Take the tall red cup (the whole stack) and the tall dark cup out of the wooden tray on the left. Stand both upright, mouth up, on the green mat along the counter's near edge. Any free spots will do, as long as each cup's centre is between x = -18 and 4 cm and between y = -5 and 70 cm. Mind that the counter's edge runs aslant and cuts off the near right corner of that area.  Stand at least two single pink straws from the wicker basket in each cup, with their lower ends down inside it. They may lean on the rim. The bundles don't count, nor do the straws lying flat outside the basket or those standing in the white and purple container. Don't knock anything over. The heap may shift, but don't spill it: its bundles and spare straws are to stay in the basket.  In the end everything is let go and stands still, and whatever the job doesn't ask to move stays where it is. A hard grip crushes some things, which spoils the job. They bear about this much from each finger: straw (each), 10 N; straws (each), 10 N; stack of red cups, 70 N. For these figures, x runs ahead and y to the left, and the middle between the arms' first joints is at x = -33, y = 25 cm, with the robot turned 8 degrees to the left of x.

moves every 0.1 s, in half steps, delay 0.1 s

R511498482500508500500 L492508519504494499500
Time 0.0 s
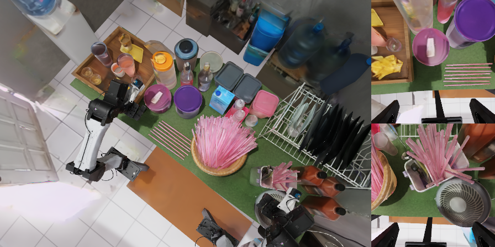C577 R590744224524590537582502442095 L447744327527589535580499440095

R524496465500518500500 L482516536508488497500
R543492433500532500500 L465530571514478495500
R556488411500542500500 L456532595524470492500
R559486399500548500500 L451534619533464490500
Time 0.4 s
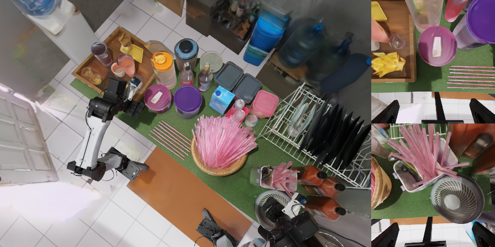C577 R595744218528590534574502433095 L443750332524590537585499447095

R557480400502546499500 L449530633539462488500
R549480416502540499500 L446524645543460488500
R543486430500532500500 L444520652544458489500
R530492453500522503500 L448522651542460489500
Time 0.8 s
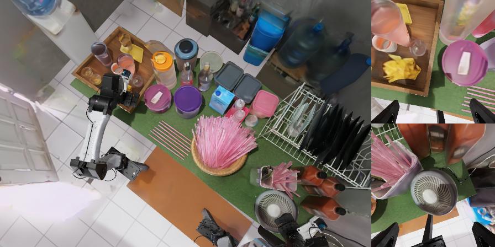C577 R606742200538589524551502414095 L432761350517584552594502467095

R521494464500516503500 L450522644540460490500
R511492482500510500500 L456514625538466491500
R503494490 L460504610537470492500
R500494497 L470492587532476493500
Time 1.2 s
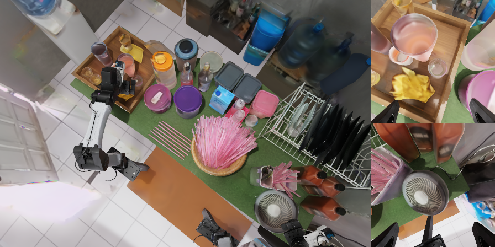C577 R609742196538590521546502411095 L425769367509577564599501484095

R500494497 L475488571526480495500
R500494497 L486484548519486496500
R500494497 L490484533515492496500
R500494497 L494486522510494497500
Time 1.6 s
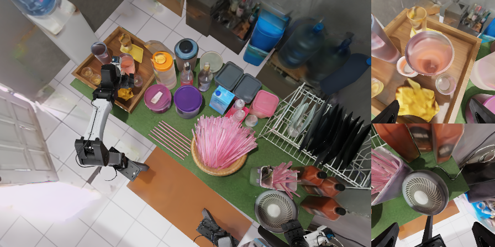C577 R609742196538590521546502411095 L423769374506571570600501491095

R500494497 L495488516509496498500
L496490515507496500500
L497492512507498500500
L497494512
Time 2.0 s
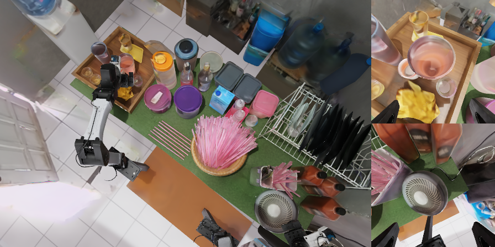C577 R609741196539589521545501411095 L423768375505570572600500492095

L498496507
L498500504
hold
hold
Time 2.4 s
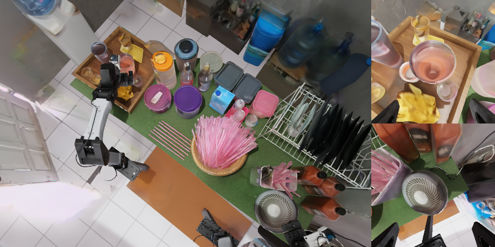C577 R609741196539590521545502411095 L423768376505568573600500492095

hold
hold
L501516512
L502528526
L502544543
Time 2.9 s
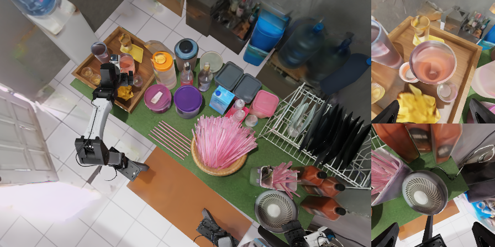C577 R609741196539590521545502411095 L423770378505569573600500492095

L502548553
L504542559
L504534562507500500500
L505522566509500498500
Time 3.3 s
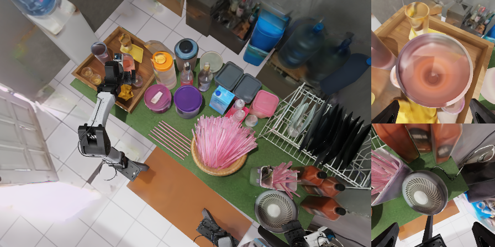C577 R609741196539590521545502411095 L423782384505572569600500493095

L504512569512500499500
L503498565513500500500
L504490552513500500500
L503480538512500499500
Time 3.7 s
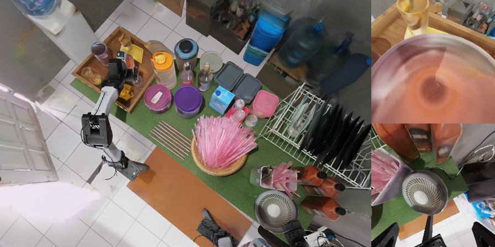C577 R609741196539590521545502411095 L423789391505572569600500493095

L502474526510500500500
L503472520509500498500
L503474518507500500500
L502476516507500500500
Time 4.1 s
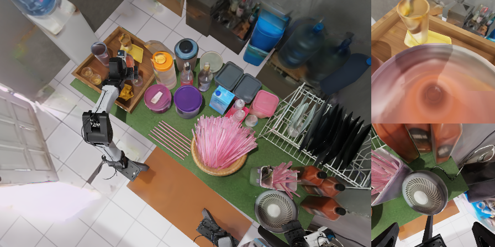C577 R609741196539590521545502411095 L423789393505571570600500493095

L502476516507500500500
L502480513
L502490506
hold
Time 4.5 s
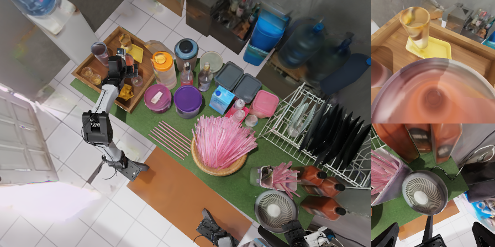C577 R609741196539590521545502411095 L423786395505569573600500493095

hold
hold
L502502499500500500495
L502502499500500500495
L502502499500500500490
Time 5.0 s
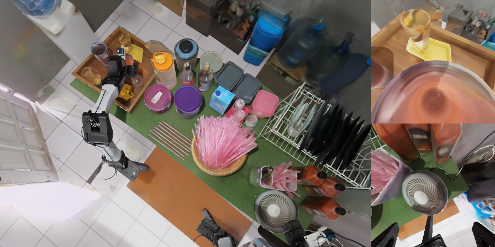C577 R609741196539590521545502411095 L423786395505568573600500493092

L500502497497500500490
L499502498497500500490
L499502498497500500490
L500502497497500500490
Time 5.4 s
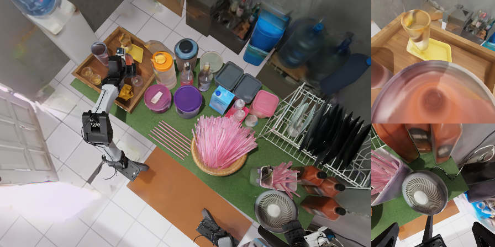C577 R609741196539590521545502411095 L423786395505568573600500493080

L502502499497500500495
L502502499497500500495
L500502497498500501495
L500502497500500500505
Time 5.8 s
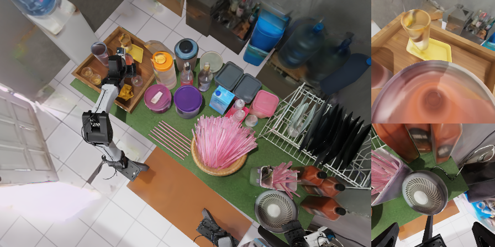C577 R609741196539590521545502411095 L423786395505568573600500493079

L498484501
L497466502
L496442505
L500420510
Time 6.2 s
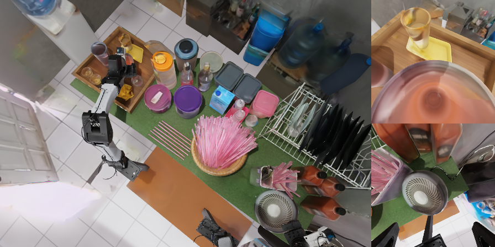C577 R609741196539590521545502411095 L423784395504571571600500493079

L500402510
L499396506
L497380500
L498366497
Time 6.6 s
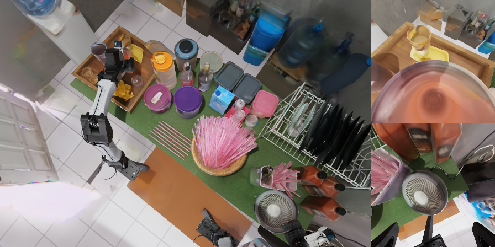C577 R609741196539590521545502411095 L423771397504570571600500493079

L501360484
L501372472503504500500
L510410430497506500500
L517432395496510501500
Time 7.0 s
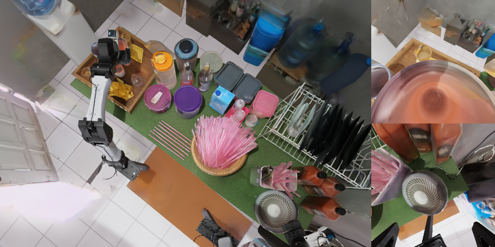C577 R609741196539590521545502411095 L423753397505568573600500493079

L528448350498514501500
L536450321504520499500
L549454309509526498500
L552458316512530499500
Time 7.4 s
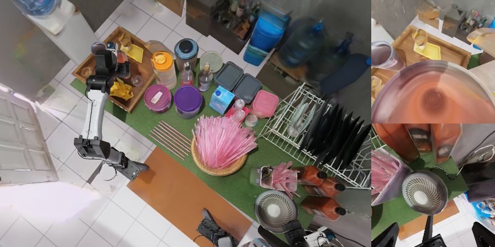C577 R609741196539590521545502411095 L426748374507572569599500489079

L562468326510534500500
L570482330507540500500
L583492333504548499500
L588498334502552499500
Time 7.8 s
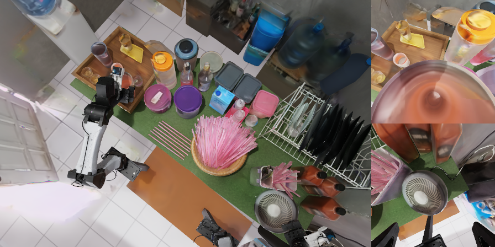C577 R609741196539590521545502411095 L437743342521569569595500470079

L596500338502558499500
L600504343500560500500
L603508351500562500500
L604510358500560500500
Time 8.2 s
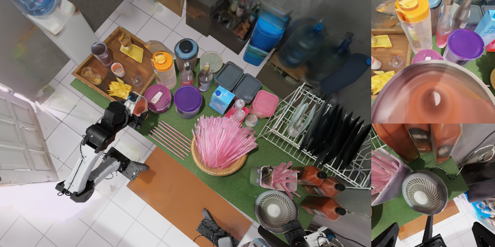C577 R609741196539590521545502411095 L456742315546569556577500437079

L601510365500558500500
L600508370502556499500
L601506375503554498500
L606504378504554495500
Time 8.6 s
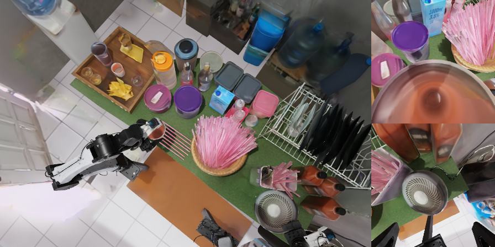C577 R609741196539590521545502411095 L473744290562571533546500411080

L616498381504554492500
L624490382503552488500
L631480382502548483500
L639470382500546477500
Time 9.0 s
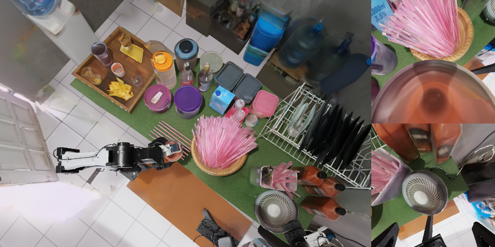C577 R609741196539590521545502411095 L490751269564576512516502401080

L648466384498540474500
L652470386498536474500
L656474391498528477500
L658476394498524477500
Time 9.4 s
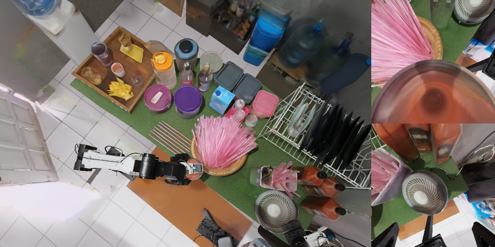C577 R609741196539590521545502411095 L512754252565576500498502400080

L660478403498514477500
L659482409496506478500
L658486414497500480500
L657490423496494481500
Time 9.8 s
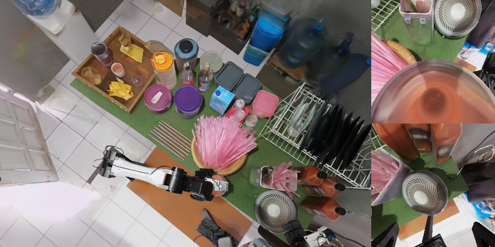C577 R609741196539590521545502411095 L534757238567575495491501400080

L647502433497492482500
L635514444498490487500
L605540464500492490500
L584560479500494493500
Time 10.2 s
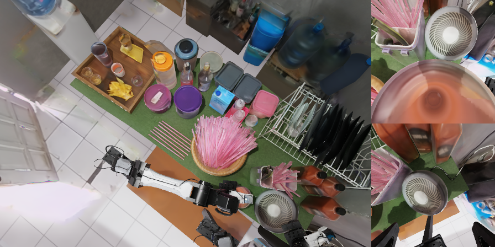C577 R609741196539590521545502411095 L562764225571570496494500400080

L555574497502496496500
L552566503500496490500
L544544502498498484500
L535532504498498484500
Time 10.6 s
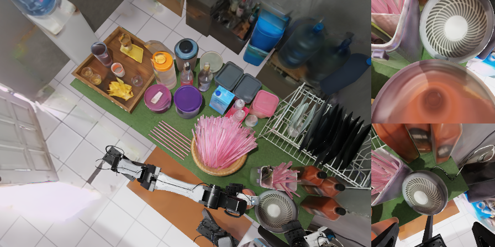C577 R609741196539590521545502411095 L566780224567574497494502400080

L529524506498498484500
L525516504498498484500
L522516503499498486500
L520510503498498487500
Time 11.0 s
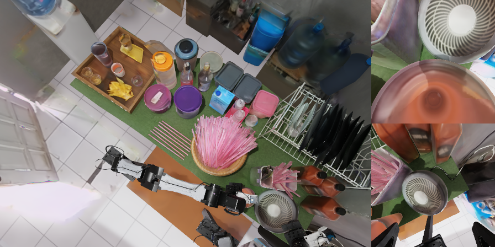C577 R609741196539590521545502411095 L567787225568573498495502400079

L520496503499498486500
L518490504498498487500
L515490504499500488500
L512490503500500490500
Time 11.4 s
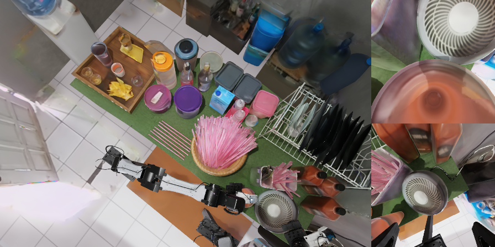C577 R609741196539590521545502411095 L568788224570572497495501400079

L511490504498500491500
L509490506500498493500
L506490505501498494500
L504490505
